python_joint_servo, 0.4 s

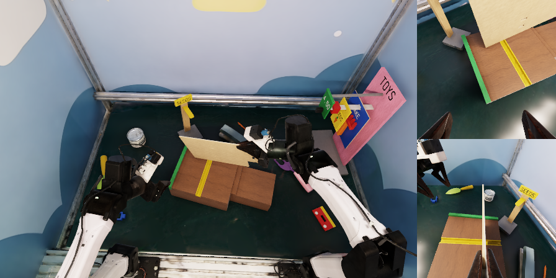R joints 19 81 71 -21 -49 -35, 324 -58 300, 28 90 -33, 96 -24 16, 4. L joints -7 50 49 -44 21 19, 249 210 207, 60 -43 -67, -58 -81 0, 81. Camera -100 17 963, 56 4 -83, 4 -100 -1
right.servo_j([0.331, 1.410, 1.236, -0.364, -0.864, -0.605])
right.gripper.move(0.004)
left.servo_j([-0.116, 0.876, 0.852, -0.760, 0.366, 0.339])
left.gripper.move(0.081)

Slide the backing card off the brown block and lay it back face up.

right.servo_j([0.477, 1.142, 0.921, -0.117, -0.606, -1.125])
right.gripper.move(0.000)
left.gripper.move(0.080)
